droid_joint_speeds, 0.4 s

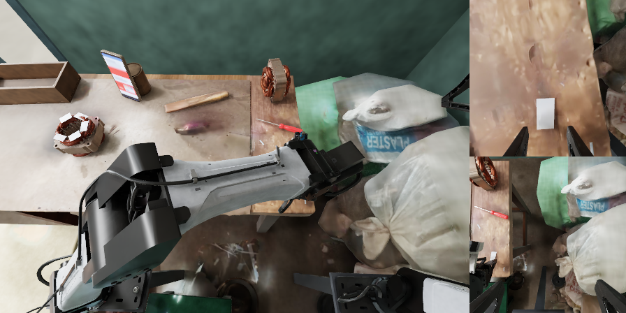R joints -12 77 98 -84 -5 -10, 276 -353 303, 47 0 -88, -1 -100 -1, 94. L joints -65 133 106 -51 -15 -53, 246 -124 22, 33 -8 -94, -19 -98 1, 40. Camera 53 6 543, 46 2 -89, 2 -100 -1

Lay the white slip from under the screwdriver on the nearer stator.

[0.00, 0.00, 0.00, 0.00, 0.00, 0.00, 0.00, 0.01, 0.00, 0.01, 0.00, 0.02, 0.01, 0.56]
